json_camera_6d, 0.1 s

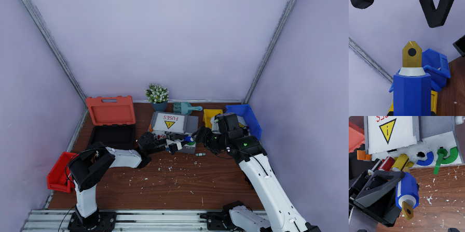R 107 100 702, -47 6 88, 76 52 38, 68. L 58 107 782, 97 -24 7, 23 97 8, 26. Camera 877, -1 -64 -77
{"right": {"position": [0.107, 0.100, 0.702], "rotation": [0.438, -0.851, 0.290, 0.765, 0.522, 0.377], "gripper": 0.068}, "left": {"position": [0.058, 0.107, 0.782], "rotation": [0.087, 0.057, -0.995, 0.233, 0.970, 0.076], "gripper": 0.026}}

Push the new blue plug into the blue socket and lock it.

{"right": {"position": [0.107, 0.100, 0.702], "rotation": [0.439, -0.851, 0.288, 0.765, 0.522, 0.377], "gripper": 0.069}, "left": {"position": [0.057, 0.101, 0.774], "rotation": [0.075, 0.069, -0.995, 0.248, 0.965, 0.086], "gripper": 0.014}}
